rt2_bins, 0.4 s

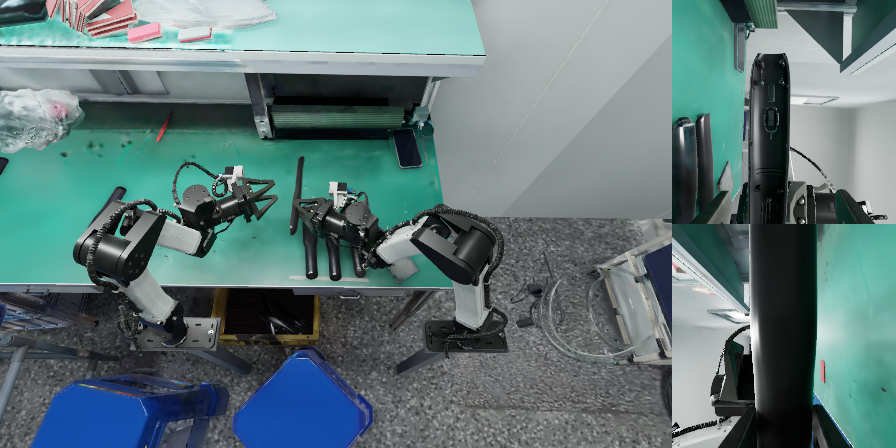R 293 63 142, 47 88 -6, -2 -5 -100, 32. L 330 134 156, 47 -88 -2, 3 -1 100, 62. Camera -168 -17 951, 45 -2 -89, 0 -100 2

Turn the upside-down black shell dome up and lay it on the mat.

0 116 132 117 69 128 129 209 123 173 126 123 168 165 87
